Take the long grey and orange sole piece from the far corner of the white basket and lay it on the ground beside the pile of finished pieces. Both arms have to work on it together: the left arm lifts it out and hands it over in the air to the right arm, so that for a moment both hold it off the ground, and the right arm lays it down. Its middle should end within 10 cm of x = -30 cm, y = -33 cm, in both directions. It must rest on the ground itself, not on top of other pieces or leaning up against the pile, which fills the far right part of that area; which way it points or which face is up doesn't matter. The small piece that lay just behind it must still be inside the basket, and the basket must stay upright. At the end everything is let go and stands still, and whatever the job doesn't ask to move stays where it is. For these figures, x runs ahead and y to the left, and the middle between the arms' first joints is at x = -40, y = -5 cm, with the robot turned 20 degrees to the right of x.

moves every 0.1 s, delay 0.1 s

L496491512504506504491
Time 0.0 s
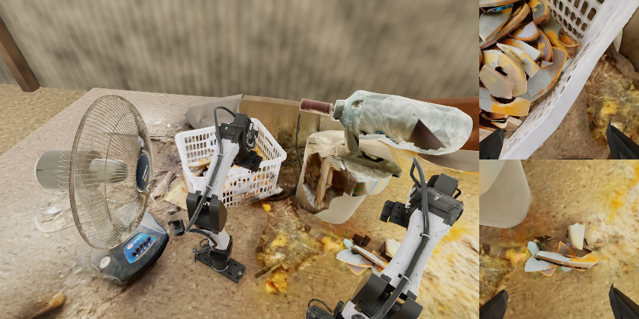C542 R626665359524588541587499450092 L508666426524589538587498450092

L493482525509512508491
L491479536513517511487
L489480537516520513491
L488484538517522514489
L488485539518523514493
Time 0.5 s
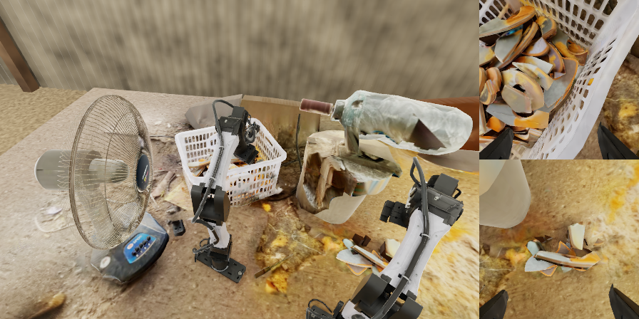C542 R626665359524588541587499450092 L505662438522587544577513437072

L488491539517523515489
L489496539517523515492
L490503538516524515493
L490512535514524515500
L491521534512524515500
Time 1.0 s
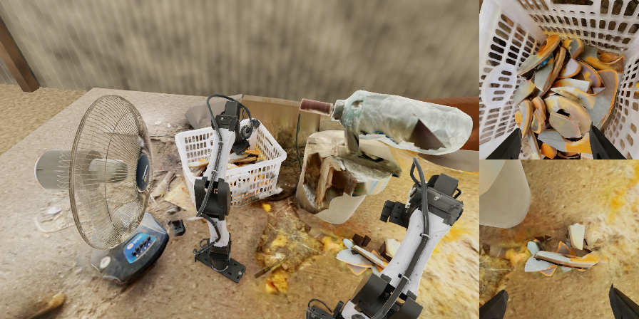C542 R626665359524588541587499450092 L500662455519579558555540427059

L493524533511524515500
L497517521507518511500
L498519520507518510500
L496519525510519510500
L496518520508516508500
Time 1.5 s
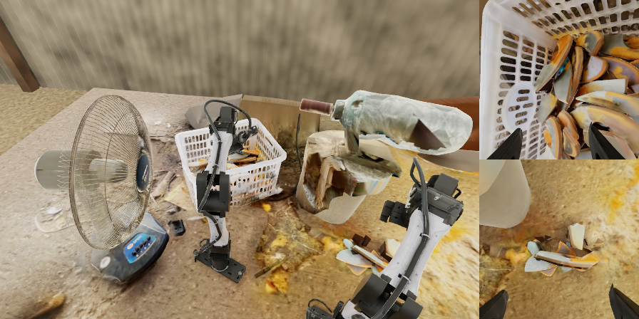C542 R626665359524588541587499450092 L496670467521573565532558425059

L497522521507517509495
L497522526509519510495
L498518521507516508500
L497523521507517509500
L497522526510518509500
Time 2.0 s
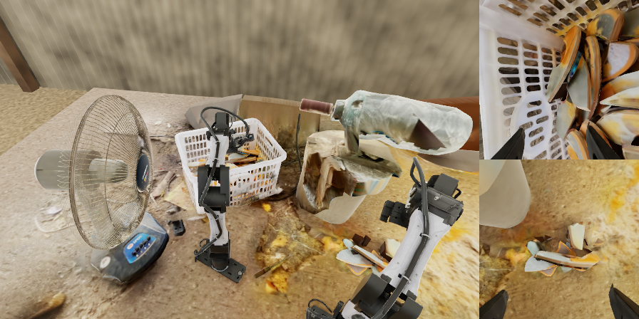C542 R626665359524588541587499450092 L494679476524569569512568428054

L497519521508516508500
L498523519506516508500
L499518520508516508500
L498517521509516508500
L500515512505512506500
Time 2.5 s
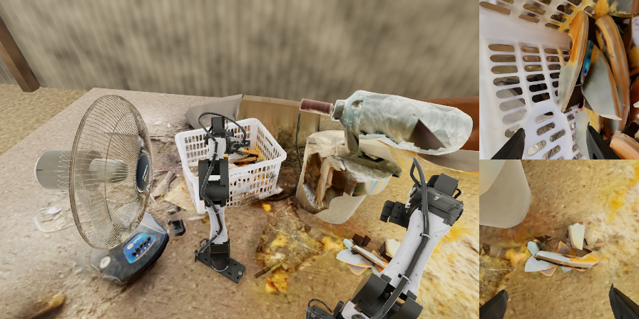C542 R626665359524588541587499450092 L491686487529563572493576436054

L501512510504511505500
L501508510505510504500
L499509512505509503500
L499508510504508503500
L500507508503508502500
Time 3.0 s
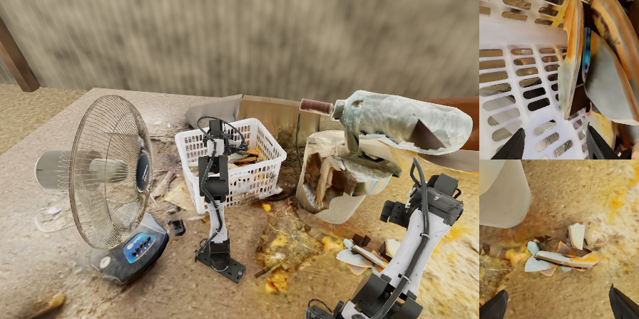C542 R626665359524588541587499450092 L490691490531562572482578441054

L501505508504507502500
L500503509504507502500
L500503509504506502500
L500503508504506501500
L501499507504505500500
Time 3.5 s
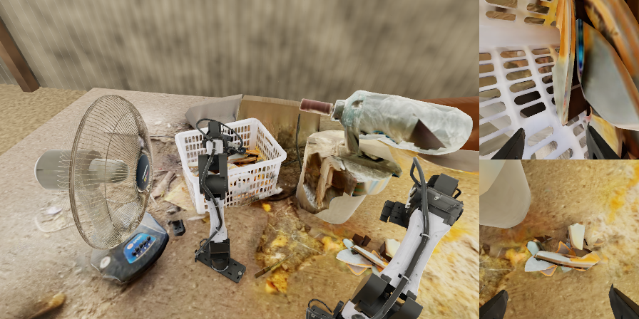C542 R626665359524588541587499450092 L489694492533561572477579443054

L501497504502504500500
L502497503502503499500
L501497503502502499500
L501497503
L501497503
L501497503
L501497503
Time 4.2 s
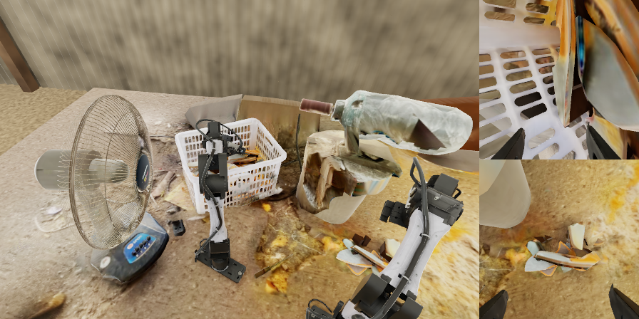C542 R626665359524588541587499450092 L489694493534560572475580445054

L501498502
L500498503
L500498502
L500498502
L500498502
L500498502
L500498502
L500498502
L501498502
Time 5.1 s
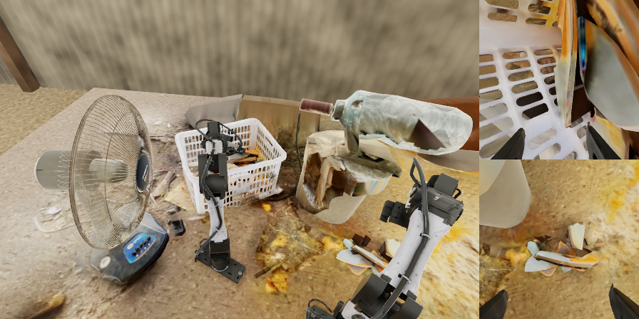C542 R626665359524588541587499450092 L489694493535560572476580446054

L501498502
L500497502
L500497502
L502500505
L503504509501501501500
L505506512
L506505513502502501500
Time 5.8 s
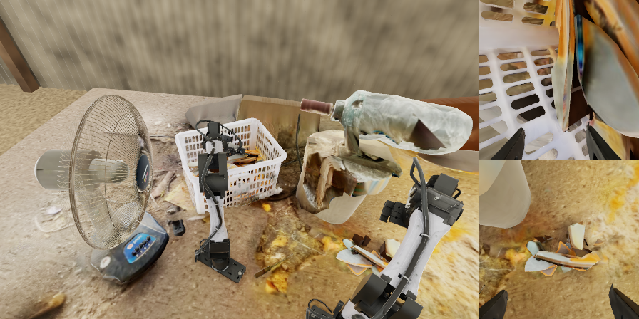C542 R626665359524588541587499450092 L490697494536560571476580445054

L505501513503501501490
L506500512503501500490
L507500511502501500495
L507499509
L508498508502501500491
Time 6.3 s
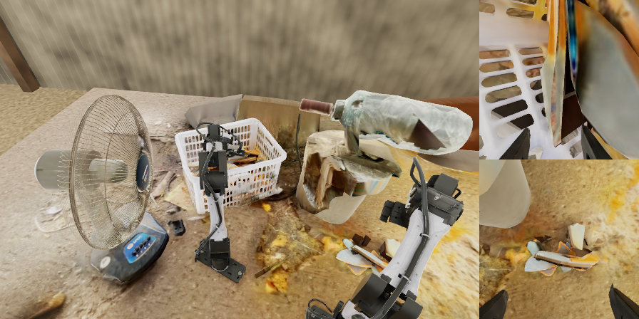C542 R626665359524588541587499450092 L489701498536560571475580445045

L508498507503501500491
L509499507
L509502505
L509503502
L508502501
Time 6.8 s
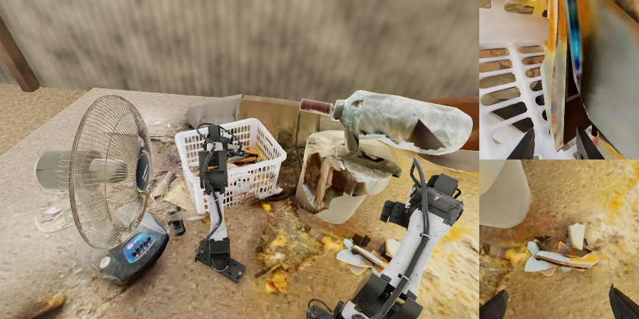C542 R626665359524588541587499450092 L489702500536558573475581447036

L508500501
L508500500
L508500500
L508500500
L508500500
L508500500
L506500501
L503500501
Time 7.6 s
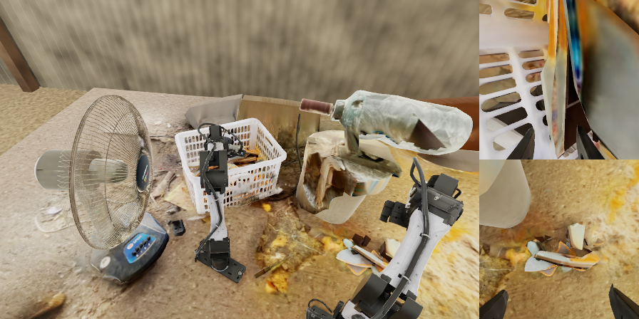C542 R626665359524588541587499450092 L491702500537558572474581448036

hold
hold
hold
L500500501499499500465
L500500501499499500465
L499499501500499500488
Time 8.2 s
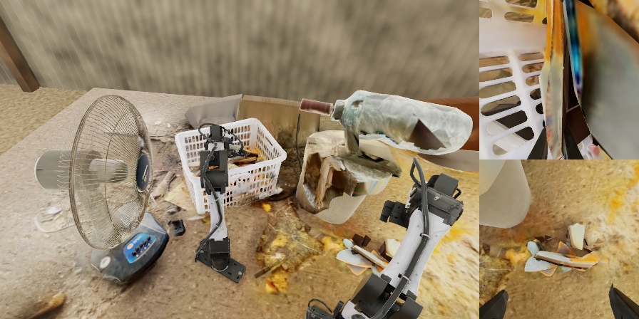C542 R626665359524588541587499450092 L492703500537559572474581447012

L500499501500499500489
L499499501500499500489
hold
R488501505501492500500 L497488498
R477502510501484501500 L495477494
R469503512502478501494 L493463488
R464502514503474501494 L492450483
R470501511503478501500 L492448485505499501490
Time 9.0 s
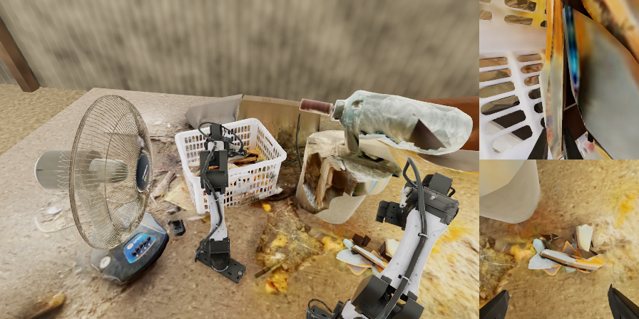C542 R621666361519588543592500460089 L492702497537562569475578443012

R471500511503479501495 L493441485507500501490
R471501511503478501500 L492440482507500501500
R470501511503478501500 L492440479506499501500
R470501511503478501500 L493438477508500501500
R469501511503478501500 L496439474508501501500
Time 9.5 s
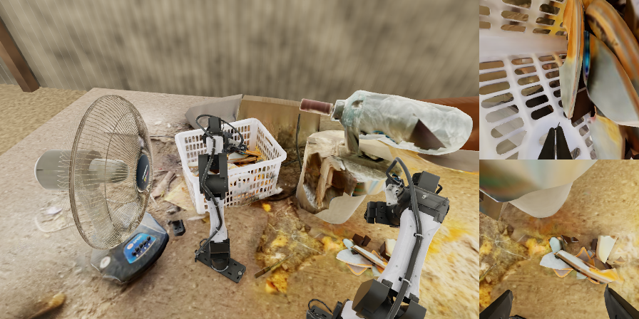C542 R612667365507588548598501483083 L491688490537563569476578442000

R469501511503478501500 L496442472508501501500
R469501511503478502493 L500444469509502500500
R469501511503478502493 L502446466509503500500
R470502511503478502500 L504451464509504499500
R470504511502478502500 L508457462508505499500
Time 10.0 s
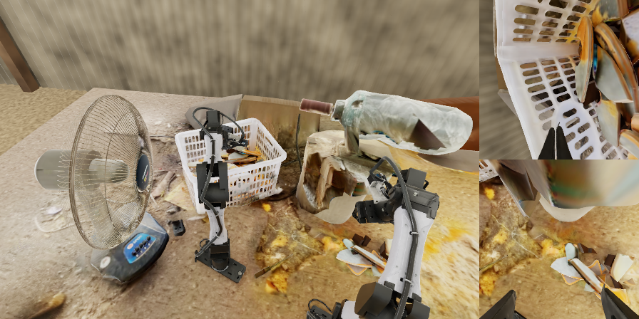C542 R602667369495586550600502507077 L493671480538559572476581447000

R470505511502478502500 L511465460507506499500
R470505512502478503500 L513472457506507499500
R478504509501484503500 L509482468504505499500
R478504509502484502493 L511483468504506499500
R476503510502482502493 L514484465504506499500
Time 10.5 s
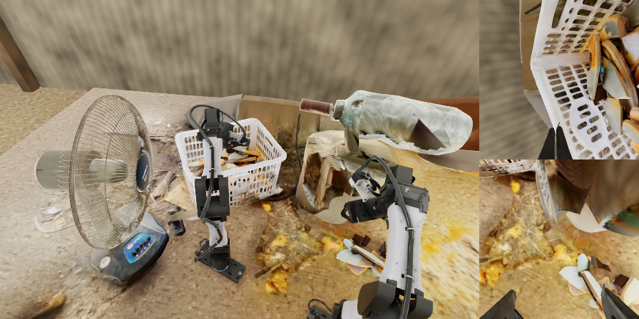C542 R593668373483586548596503529074 L496658468542551575475586455000

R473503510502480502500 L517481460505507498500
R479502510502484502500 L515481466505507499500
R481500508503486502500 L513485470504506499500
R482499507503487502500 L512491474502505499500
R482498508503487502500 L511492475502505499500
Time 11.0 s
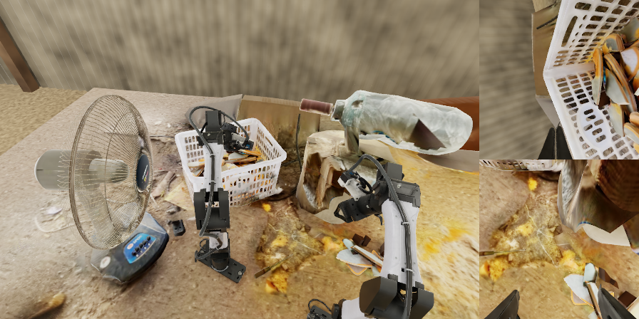C542 R587670375475586545590504544071 L500652458548546575474589462000

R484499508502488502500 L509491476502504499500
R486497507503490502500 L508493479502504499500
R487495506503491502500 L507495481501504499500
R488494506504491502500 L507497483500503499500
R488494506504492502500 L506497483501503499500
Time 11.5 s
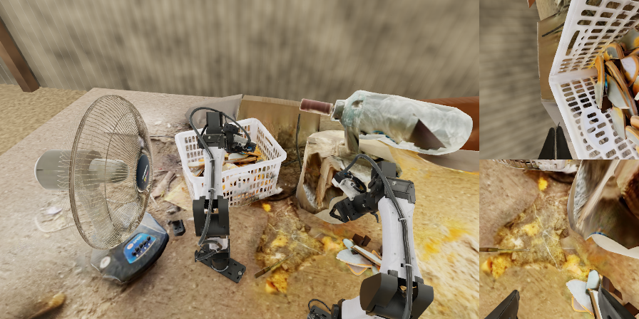C542 R584671376470586542586505551071 L503649453550544575474590465000

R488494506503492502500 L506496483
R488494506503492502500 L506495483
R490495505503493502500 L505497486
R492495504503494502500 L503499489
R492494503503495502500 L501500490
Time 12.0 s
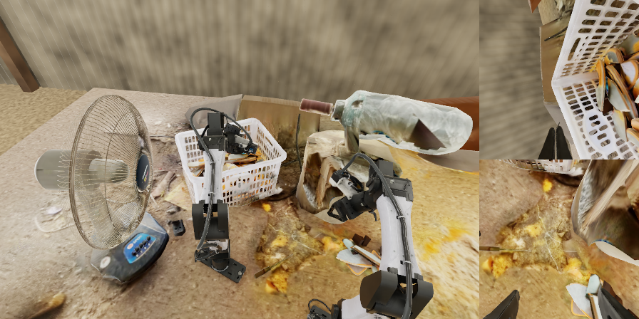C542 R583671377468585542584505554071 L504647450552542574474591467000

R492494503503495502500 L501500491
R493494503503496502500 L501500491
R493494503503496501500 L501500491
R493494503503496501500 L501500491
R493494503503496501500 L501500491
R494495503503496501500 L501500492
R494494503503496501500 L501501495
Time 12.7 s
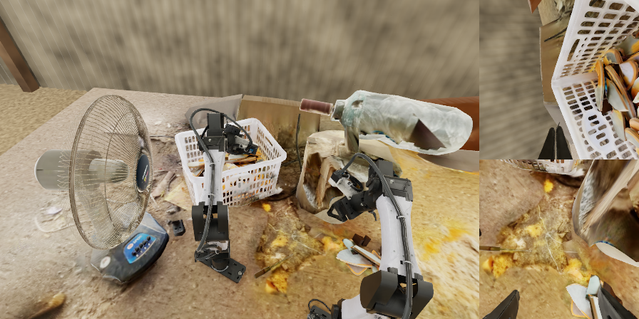C542 R582671377468585542583505555071 L504647448552542574474591467000

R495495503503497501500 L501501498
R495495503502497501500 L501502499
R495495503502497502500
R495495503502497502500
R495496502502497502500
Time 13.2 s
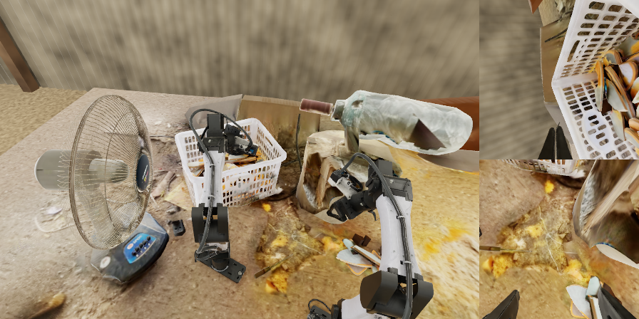C542 R582670377467585542583504556071 L504647448552542574474591467000

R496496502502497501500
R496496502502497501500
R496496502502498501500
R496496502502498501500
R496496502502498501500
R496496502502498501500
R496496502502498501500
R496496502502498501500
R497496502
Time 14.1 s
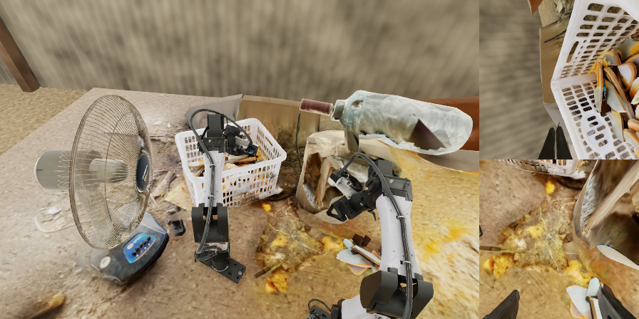C542 R581670377467585542582505557071 L505647448552542574474591466000

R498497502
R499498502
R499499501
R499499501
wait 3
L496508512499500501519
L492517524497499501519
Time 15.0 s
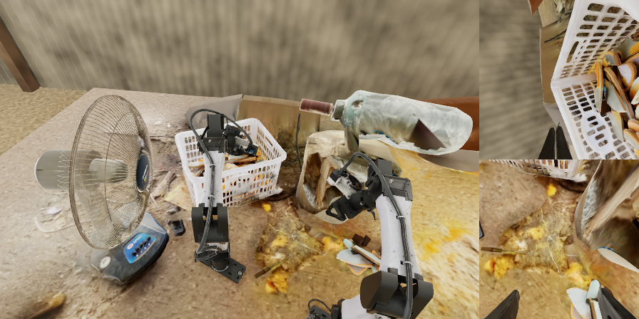C542 R581670378466584542582504557071 L505647448553542574474591466007

L488525535496498502512
L489521529497498502500
L487521528498497502519
L485521531499497503519
L483529538497497503509
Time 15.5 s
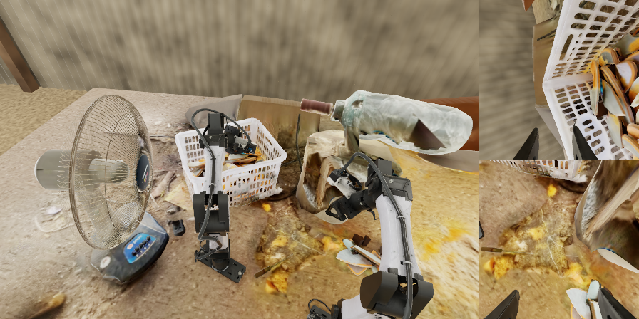C542 R581670378466584543582504558071 L503654458552546572474589462037

L485525529497497503500
L485523527498497503512
L484522529499497504512
L481530536498496504506
L484524528498497504500
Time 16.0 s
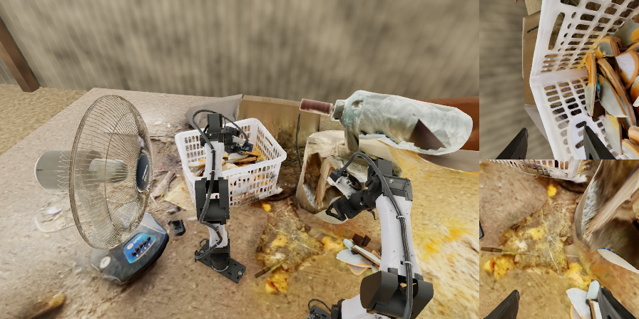C542 R581670378466584543582504558071 L501664467550550570475586457049

L483522527499496504500
L482523529501496504500
L480530535500496504500
L482526526498496504500
L483528525498496504500
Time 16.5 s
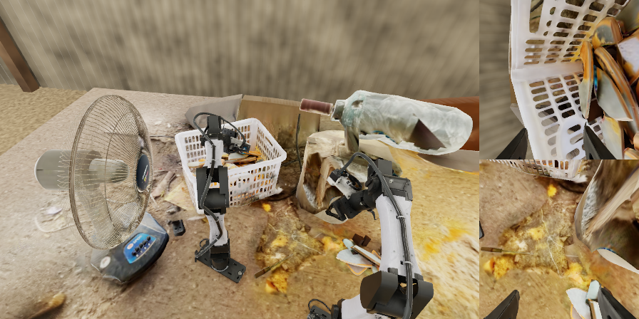C542 R581670378466584543582504558071 L498674477548553569475585453049

L482526528500496504500
L481531531500496504500
L482527525499497504500
L483522522499497504500
L484516521501497504500
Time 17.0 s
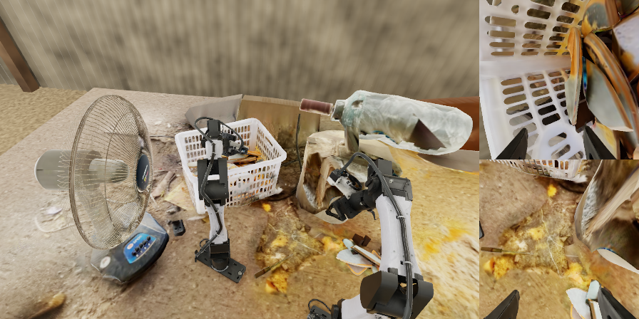C542 R581670378466584543582504558071 L496687484547557567475582448049

L483513523502497504500
L483510522503497504500
L484506520503497504500
L485503519503498504500
L486502518504498504500
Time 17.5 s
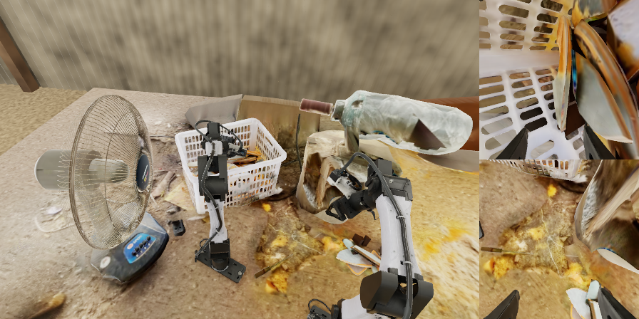C542 R581670378466584543582504558070 L494693488545559567475580446049

L486502518504498504500
L486503517503498504500
L485504517503497504500
L485501516503497504500
L486499514504498503500
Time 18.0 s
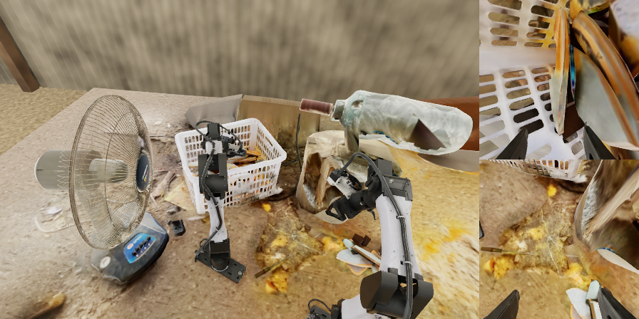C542 R581670378466584543582504558070 L494695490545560566474580446049

L487497513504498503500
L487497512504498503500
L488497511503498503500
L488497511503498503500
L488497511503498503500
L488497511503498503500
L488497511503498503500
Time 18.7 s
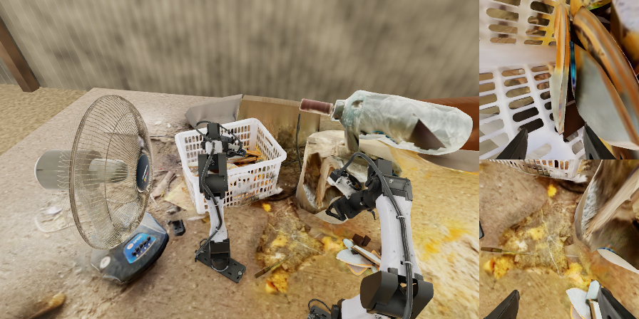C542 R581670378466584543582504558070 L493695491544559567474580446049

L490498509503498503500
L493499506502499502500
L497499503
L498499503
L498499502
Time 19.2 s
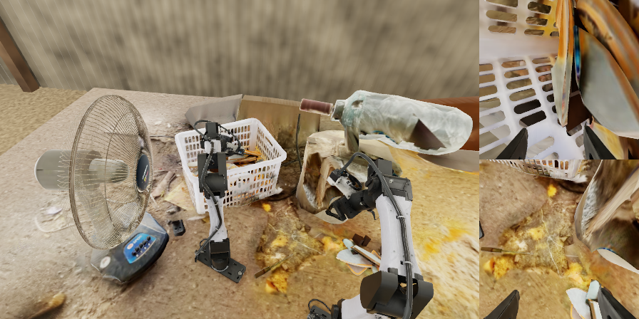C542 R581670378466584543582504558070 L491695493542559569473581447049

L499499502
L499499502
L499499502
L499499502
L499499502
L499499502
L499500502
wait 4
L502503503498499503490
L504506505496497506490
L506509505494496508488
L509511504494497508493
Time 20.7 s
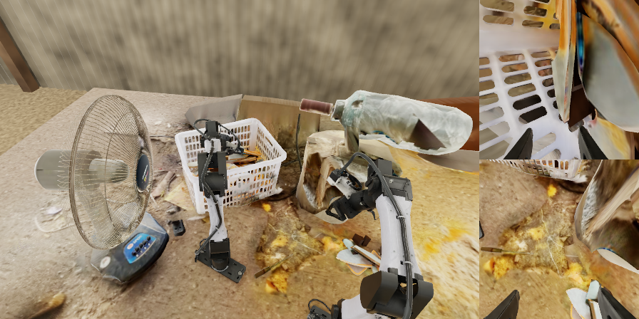C542 R581670378466584543582504558070 L489696495537562569472578445036

L512513506496499505500
L511514507497499503500
L509513506
L510510506
L510506506
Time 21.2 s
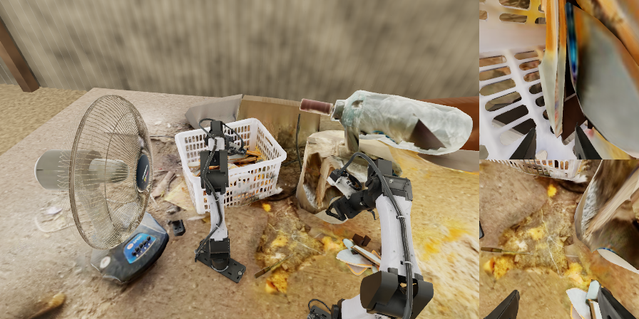C542 R581670378466584543582504558070 L491701498532567567469575441033

L511506505
L511505504
L511506504
L511505505
L511504504
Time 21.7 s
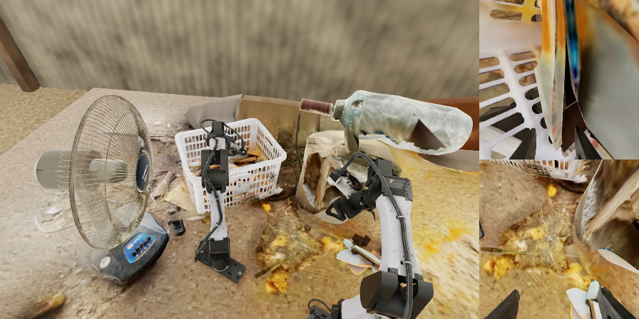C542 R581670378466584543582504558070 L491703500532567567468575441033

L511503502
L510501500
L510501499
L510501499
L510501499
L509501499
L509501499
L508501499
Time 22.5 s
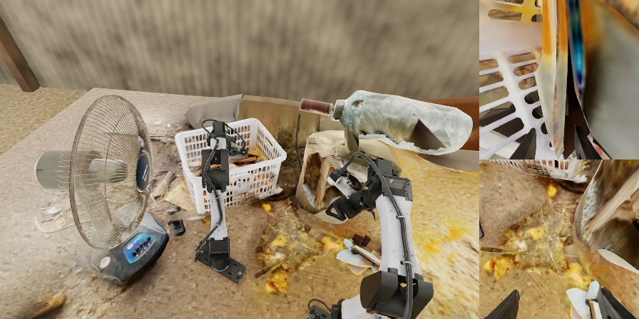C542 R581670378466584543582504558070 L492703501532567567468575442033

L507501499
L506501499
L505501499
L503501499
L503501499
